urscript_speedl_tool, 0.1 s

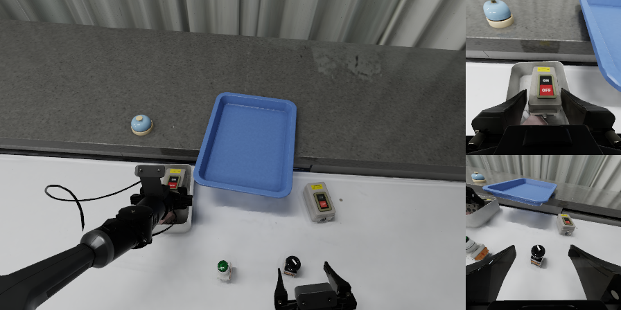R 146 583 119, -5 43 90, 99 -8 9, 89. L -165 620 328, 3 69 73, 100 -1 -3, 62. Camera 689, 0 82 58, 100 0 0

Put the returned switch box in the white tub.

speedl(in_tool([-0.055, -0.013, 0.078, 0.04, -0.08, 0.23]), a=5) # right
rq_move(56) # right
speedl(in_tool([0.029, 0.002, -0.041, 0.00, 0.00, 0.00]), a=5) # left
rq_move(75) # left
